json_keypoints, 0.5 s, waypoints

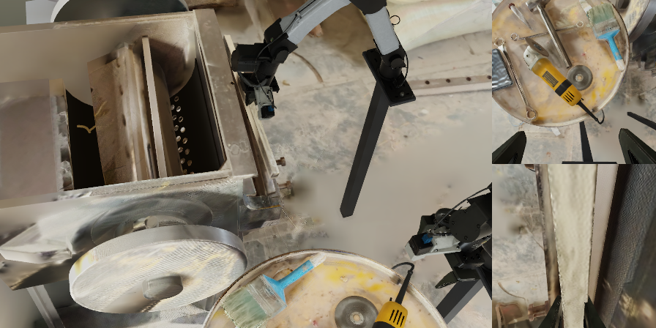R 423 -328 18, 29 -1 -96, 96 -3 29, 21. L 275 361 321, 49 3 -87, 1 -100 -3, 92. Camera 746 690 1433, -15 -50 -85, -96 29 0
{"right": {"points": [388.3, -327.4, 133.1, 403.2, -327.5, 12.3, 442.4, -328.9, 24.1]}, "left": {"points": [215.5, 357.2, 425.7, 275.5, 304.5, 320.0, 274.3, 416.6, 323.0]}}

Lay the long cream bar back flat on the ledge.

{"right": {"points": [391.3, -327.3, 75.4, 409.1, -327.2, -43.7, 428.5, -327.7, -39.1]}, "left": {"points": [215.4, 357.2, 425.9, 275.5, 304.3, 320.3, 274.4, 416.5, 323.2]}}
